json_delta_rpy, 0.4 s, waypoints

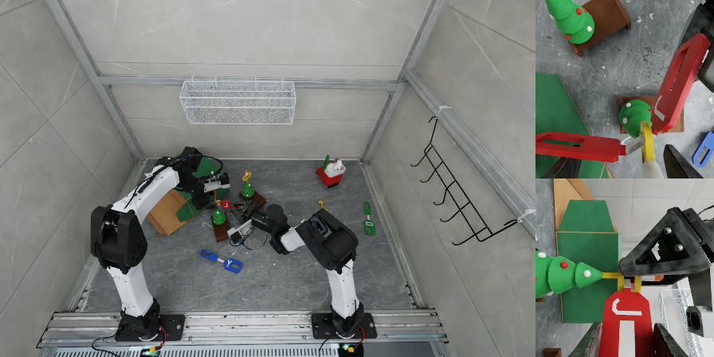R 360 65 141, 47 88 0, 0 0 100, 43. L 388 144 144, 14 -39 -91, -96 -29 -2, 71. Camera -124 -42 876, 65 -2 -76, -1 -100 2

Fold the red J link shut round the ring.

{"right": {"position": {"x": 5.6, "y": 4.5, "z": 1.0}, "rotation": {"roll": -1.1, "pitch": 0.1, "yaw": 18.3}, "grip": 0.00}, "left": {"position": {"x": -3.8, "y": -0.2, "z": -1.1}, "rotation": {"roll": 0.1, "pitch": 0.9, "yaw": 0.2}}}
